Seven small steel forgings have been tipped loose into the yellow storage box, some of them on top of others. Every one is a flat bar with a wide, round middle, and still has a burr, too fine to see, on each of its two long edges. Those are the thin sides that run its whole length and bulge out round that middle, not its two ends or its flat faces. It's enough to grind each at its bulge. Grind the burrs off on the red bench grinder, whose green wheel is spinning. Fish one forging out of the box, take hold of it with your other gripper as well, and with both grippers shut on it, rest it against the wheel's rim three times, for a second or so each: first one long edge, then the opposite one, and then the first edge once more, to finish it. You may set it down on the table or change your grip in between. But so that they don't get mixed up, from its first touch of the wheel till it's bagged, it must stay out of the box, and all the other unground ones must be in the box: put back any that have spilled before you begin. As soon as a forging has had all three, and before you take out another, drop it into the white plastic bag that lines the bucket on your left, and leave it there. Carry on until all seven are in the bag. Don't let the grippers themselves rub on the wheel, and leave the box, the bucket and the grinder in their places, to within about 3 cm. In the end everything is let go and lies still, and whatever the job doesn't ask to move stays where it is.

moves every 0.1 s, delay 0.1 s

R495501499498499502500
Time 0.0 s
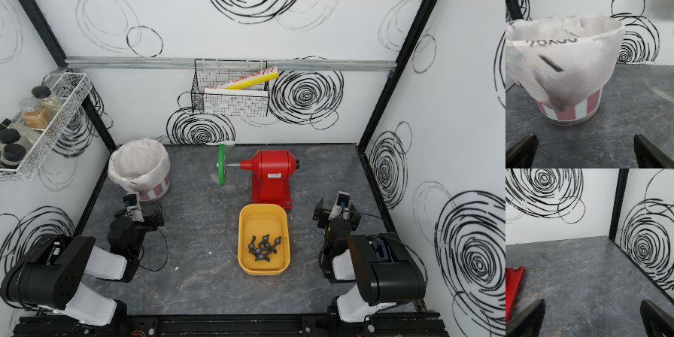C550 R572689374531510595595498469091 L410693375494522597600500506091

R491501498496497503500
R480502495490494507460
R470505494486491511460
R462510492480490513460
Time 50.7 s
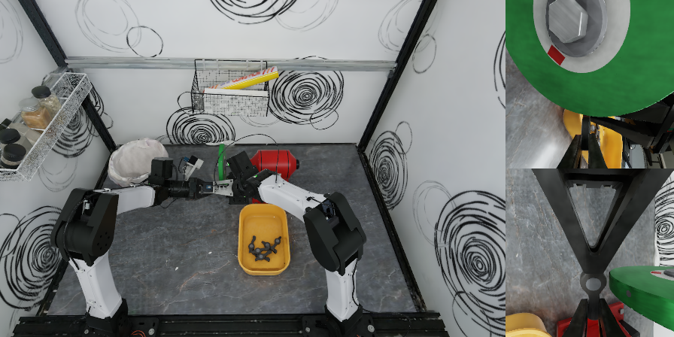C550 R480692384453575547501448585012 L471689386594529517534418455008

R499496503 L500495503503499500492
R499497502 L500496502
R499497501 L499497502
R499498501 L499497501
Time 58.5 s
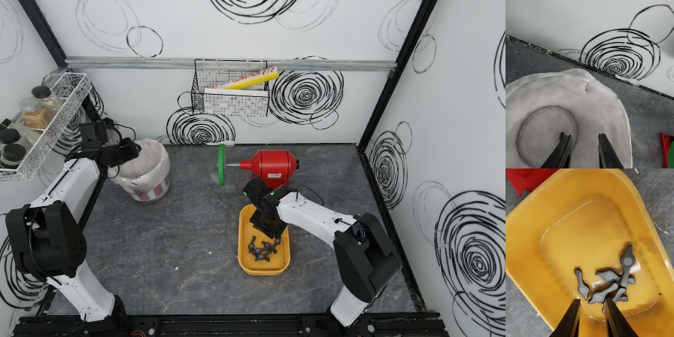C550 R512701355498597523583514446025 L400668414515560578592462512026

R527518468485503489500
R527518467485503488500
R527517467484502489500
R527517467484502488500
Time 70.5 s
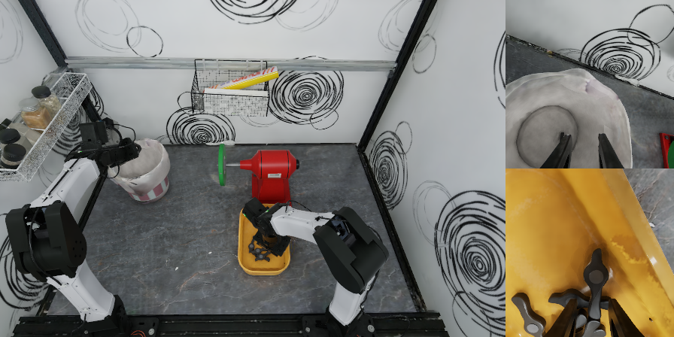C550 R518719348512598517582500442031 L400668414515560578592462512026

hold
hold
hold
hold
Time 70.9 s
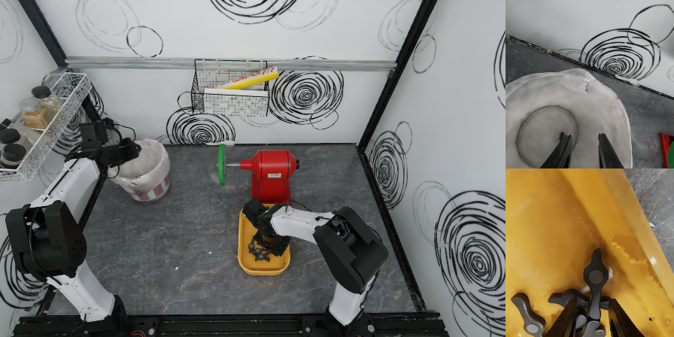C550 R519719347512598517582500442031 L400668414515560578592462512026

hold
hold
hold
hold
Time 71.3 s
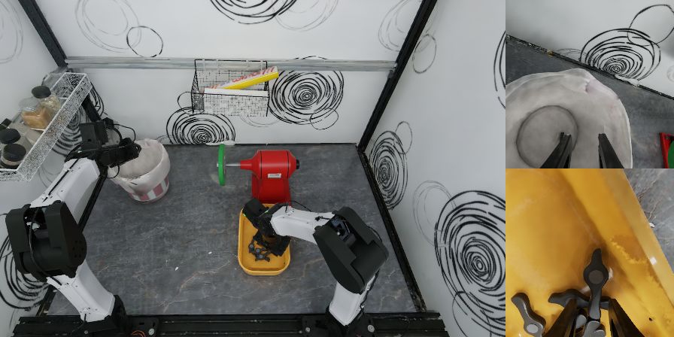C550 R519719347512598517582500442031 L400668414515560578592462512026

hold
hold
hold
hold
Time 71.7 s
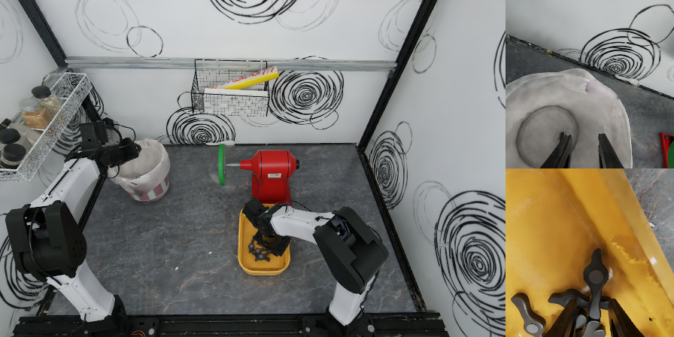C550 R519719347512598517582500442031 L400668414515560578592462512026

hold
hold
hold
hold
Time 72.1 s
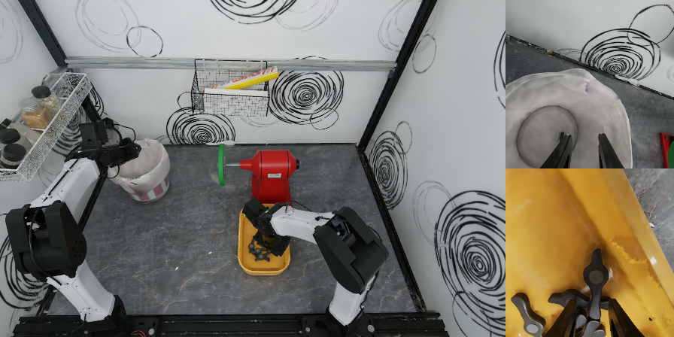C550 R519719347513598517582500442031 L400668414515560578592462512026

hold
hold
hold
hold
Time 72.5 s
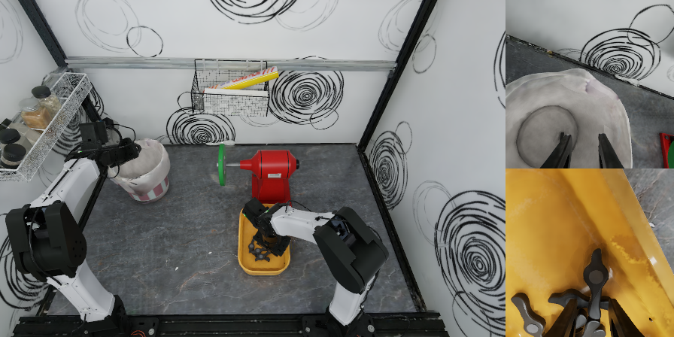C550 R519719347513598517582500442031 L400668414515560578592462512026

hold
L502499499500501499500
L504498498500502498500
R500500500500500500468 L509497495501504496500
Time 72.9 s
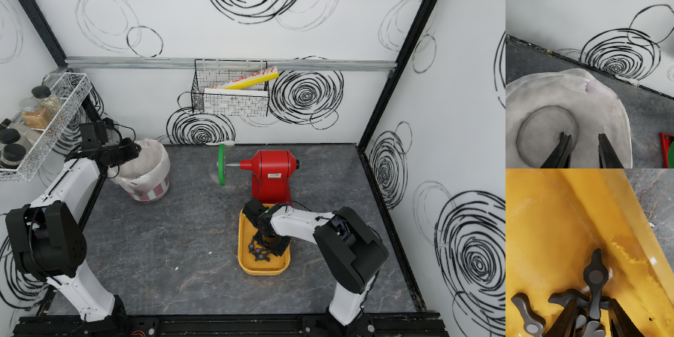C550 R519719347513598517582500442031 L400668414515560578592462512026

R500499500500500500468 L514495492502506494500
R501499499500500500485 L518494489502507493500
R500498499500500500485 L521490487504508492500
R500490499500500500485 L522482486506508492500
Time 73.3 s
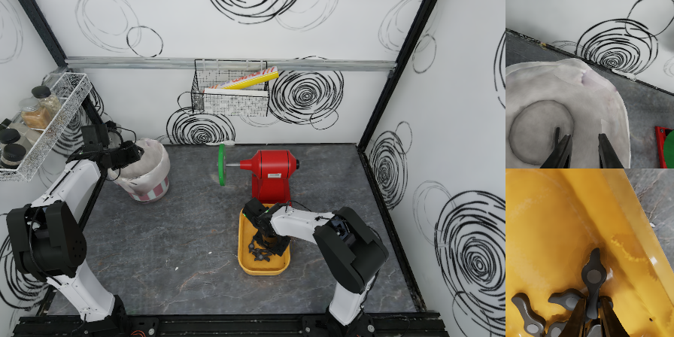C550 R518719348512598517582500442016 L403671413520562576590458510026

R500482498 L523478486508509492500
R498471499500496500490 L524477487508510492500
R494461501501493501490 L524480487508510492500
R488463507502486503490 L525482486507510491500
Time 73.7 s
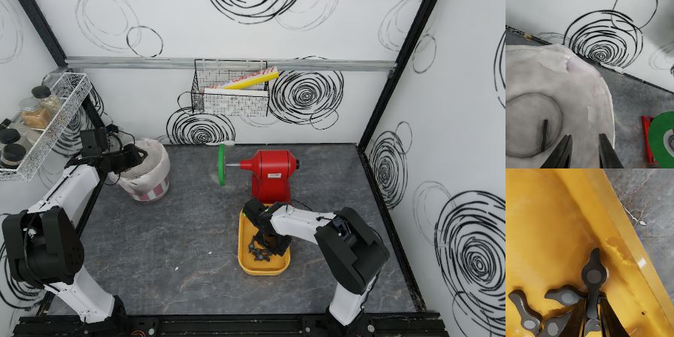C550 R519716347514598516582498443016 L407670409529559576587452504026

R485469510502479504490 L525483485507510491500
R484479511501474503490 L525482485507510491500
R483482512502471504490 L525482485507510492500
R481482515503469504490 L526483484507511492500
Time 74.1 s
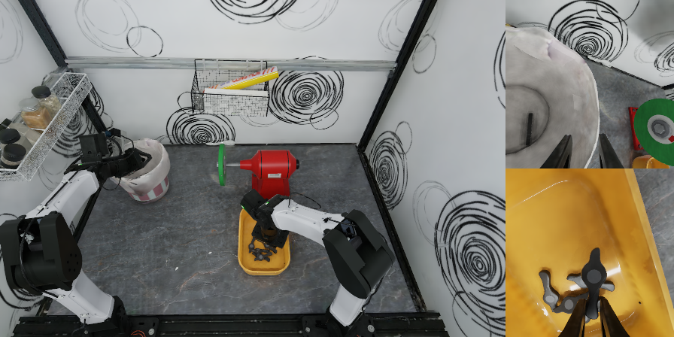C550 R516710349509598519591500458016 L412670405539555574583445497026

R480482517504469505490 L527484483507511492500
R478481520505469505490 L527485483507511492500
R477482521506469505490 L527485483507511492500
R476483521507468505490 L527485483507511492500
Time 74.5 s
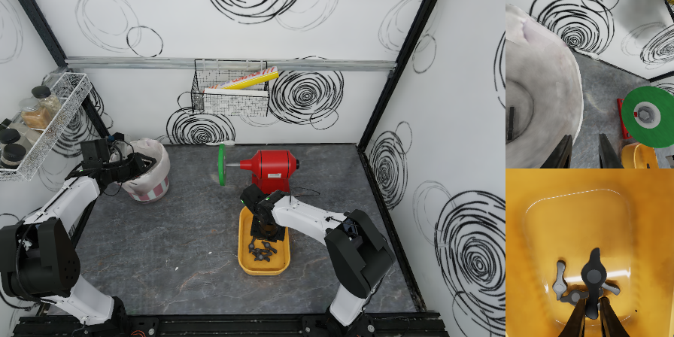C550 R512707352502598521599501485016 L418670400548551572579439490026

R476484521507468505490 L526486483507512492500
R476483522508469505490 L526487483506512492500
R475482523509469505490 L526488483506512492500
R475482523510469505490 L527489483506512492500
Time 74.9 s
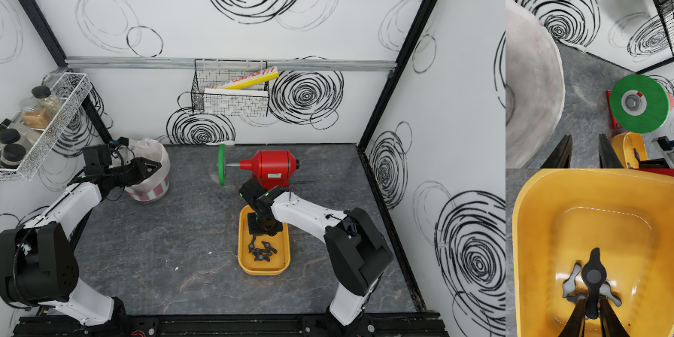C550 R508705355496597523599502510016 L422670397556547569574435484026

R475482523510469505490 L527489482506512492500
R475481523511469505490 L526489483506512492500
R475481524512469505490 L526490483506512492500
R474480524513469505490 L525490483506512492500
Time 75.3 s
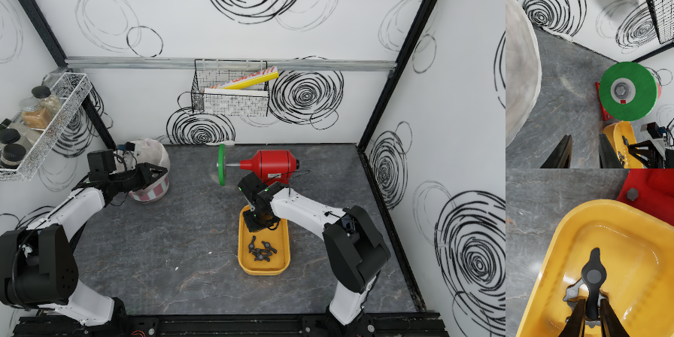C550 R503702359487595527591501541016 L429672392565542563567430477026

R474480524513469505490 L525492483506512492500
R473480524514469505490 L525491484506512492500
R473480524514469505490 L525492484506512492500
R473480524515469505490 L525493485506512492500
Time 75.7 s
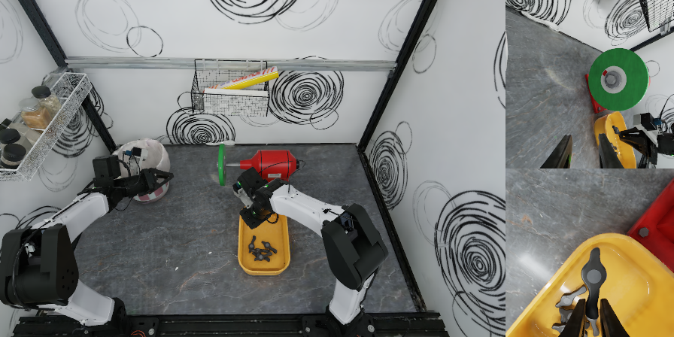C550 R500700363479593530577497564016 L435674388573537557560425472026

R473479524516470505490 L525495485506512492500
R473479524516470505490 L524498486505512492500
R472479524517470505490 L524500488504512492500
R472479525518470504490 L523503489503513492500
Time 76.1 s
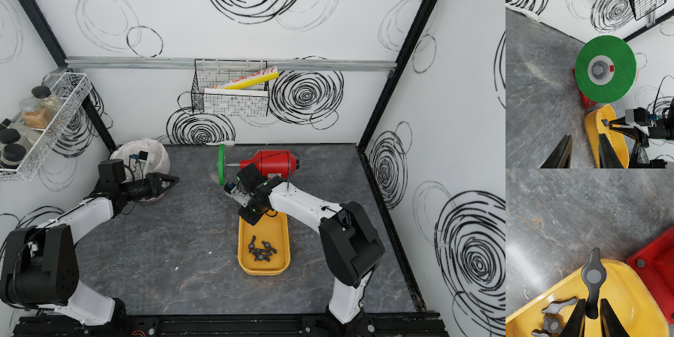C550 R496699366472591532557489582016 L440675385580531552553423465026

R472479524518470504490 L523506490502513492500
R472479524519471504490 L523507490502513493500
R472478524519471504490 L524508490502513493500
R472479524520471504490 L524508491503513493500
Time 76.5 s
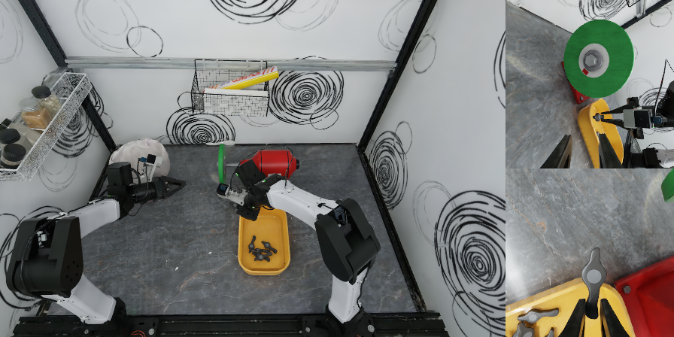C550 R492698370465587534533478592016 L446679384586526544545420461026

R472479524520471504490 L523509491502513493500
R472480524521472504490 L522509492502512493500
R472480524521472504490 L522508493502512493500
R473478525520473504490 L522509495503513493500
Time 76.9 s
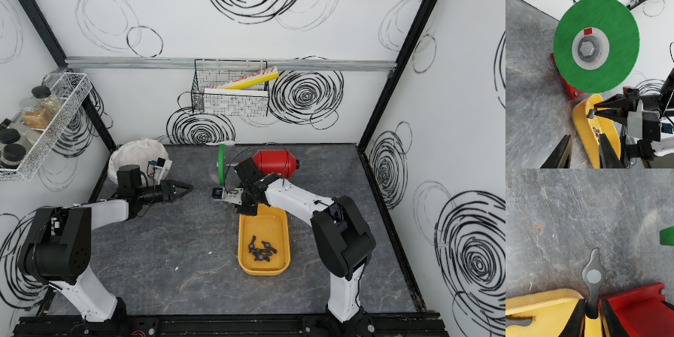C550 R488698374459584535509465593016 L452683383591522536537417457026

R474477526520475504490 L521510496502513493500
R477475526517481505490 L521507498503512493500
R480474525513485506490 L521502500504511494500
R483476519509490506490 L522495502506509495500
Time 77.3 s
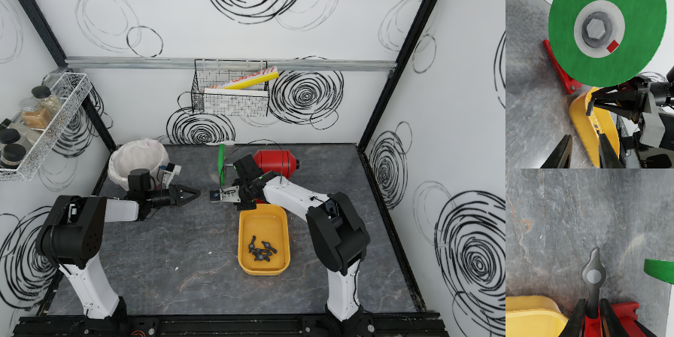C550 R485698379454581537491454589016 L457690383594519528530414458026

R486478515507493507490 L521492502506507496500
R488482508505495506490 L521492502505505497500
R488484506504496506490 L520493502504504497500
R488484507504496506490 L515494502503503498500
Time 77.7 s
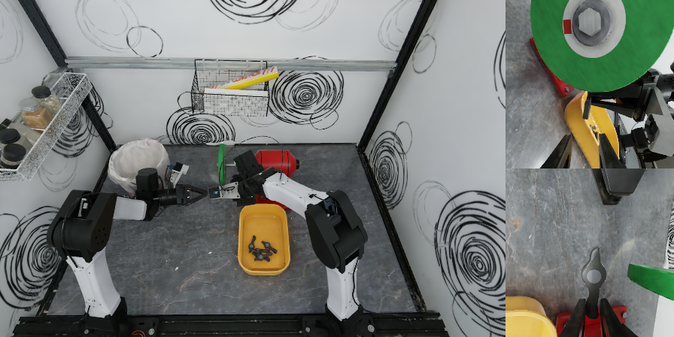C550 R484696382451579538486450586016 L463691384596515522524415454026

R488484507504496506490 L513495503503502499500
R489486506503497506490 L512495504503501499500
R493490505503498504490 L513496504503501499500
R496495503 L511497503
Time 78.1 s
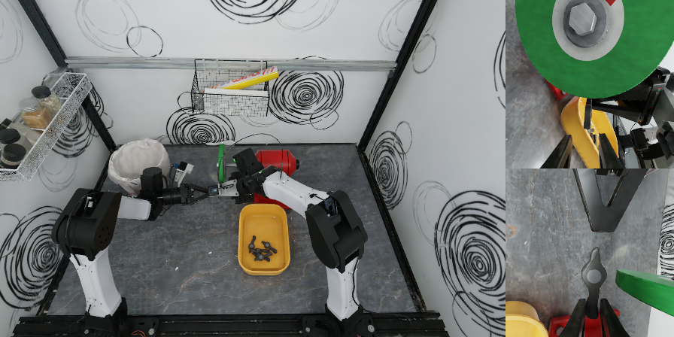C550 R481693383447576538486448584016 L467690384597514521523415453026

R499498502 L510497503
L511496504
L512496504
L511497503
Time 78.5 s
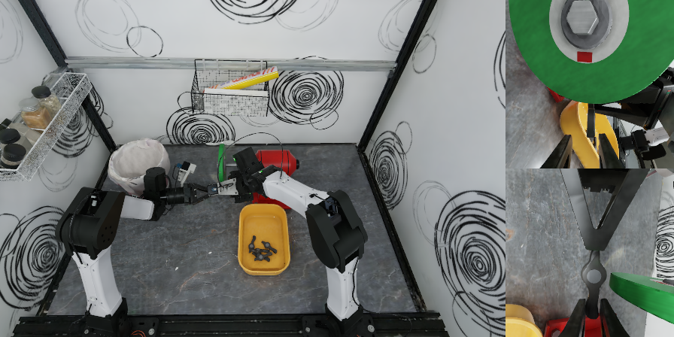C550 R481692384446575538486447583016 L468691385597514521523415453026

L509497502
L506496502
L505496502
L505496501
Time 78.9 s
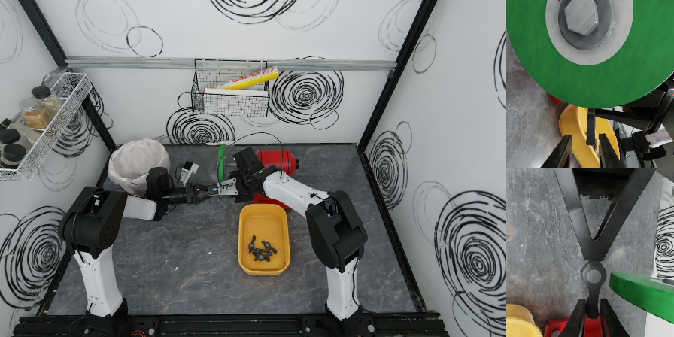C550 R481692384446575539486447583016 L470691385597514521523415453026

L505496501
L504496501
L504497501
L502497500
